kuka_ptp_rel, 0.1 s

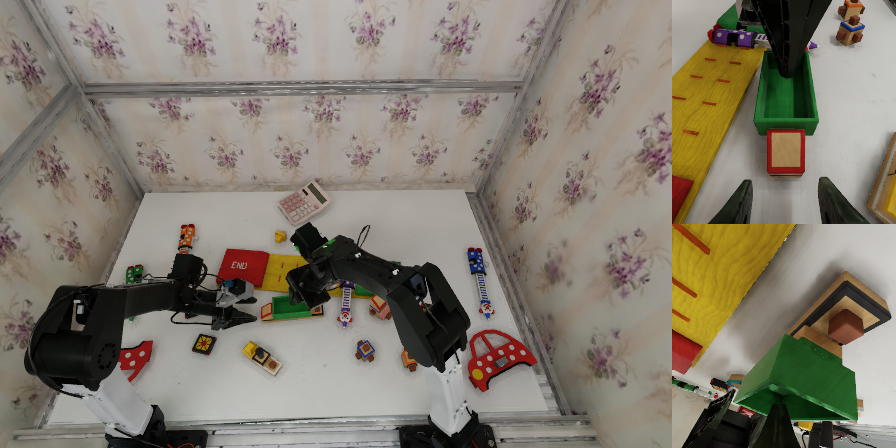R joints 39 116 86 -43 -23 97, 303 29 69, -3 48 -88, -81 -52 -25, 0. L joints -5 101 45 -17 57 69, 294 138 49, 9 -85 -52, -99 -10 -2, 47. Camera -126 -59 878, 65 -2 -76, -2 -100 1

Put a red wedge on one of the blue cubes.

L: PTP_REL {A1 -0.02, A2 -0.01, A3 0.14, A4 -0.23, A5 -0.05, A6 0.07}
